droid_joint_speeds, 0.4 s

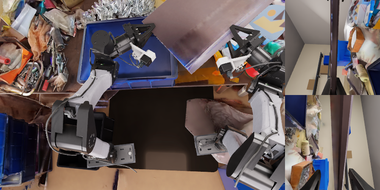R joints -33 66 32 36 -64 -90, 336 -265 288, 85 53 2, -3 0 100, 50. L joints -15 98 57 45 53 85, 407 -14 284, 37 -93 3, -1 -4 -100, 7. Camera 10 -3 873, 27 8 -96, -11 -99 -11

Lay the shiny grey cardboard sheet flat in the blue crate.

[-0.01, 0.00, 0.01, -0.02, 0.00, -0.01, 0.46, 0.00, 0.00, 0.00, 0.00, 0.00, 0.00, 1.00]
